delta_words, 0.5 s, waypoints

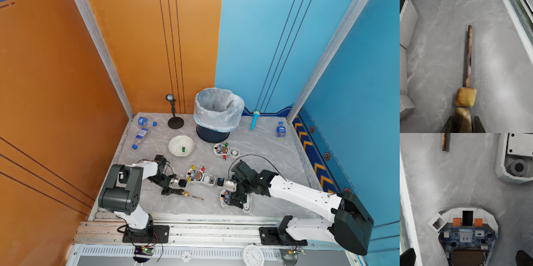R 156 793 279, -39 92 9, 21 0 98, 93. L -86 848 308, 68 71 -18, -25 -1 -97, 19. Camera 865, 1 77 64, 100 -1 0

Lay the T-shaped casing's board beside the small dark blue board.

R left 4 down 24 away 3 cw 1 open 1 L left 1 up 3 near 1 tipleft 1 open 28
